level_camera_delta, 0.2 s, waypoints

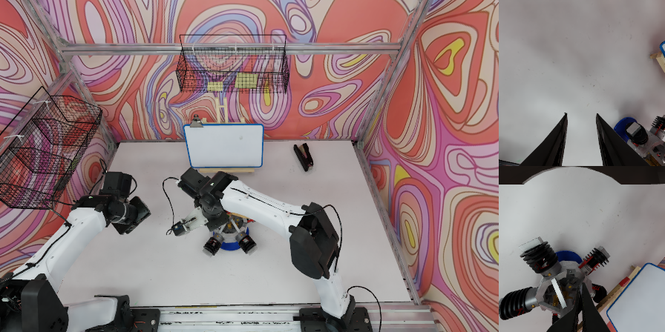R -128 732 388, -21 96 19, -52 -28 80, 0. L -352 754 403, 2 93 38, 73 -27 63, 37. Camera 881, 0 77 64, 100 0 0

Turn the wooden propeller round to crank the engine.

R506495538500500500500 L500500500500500500499
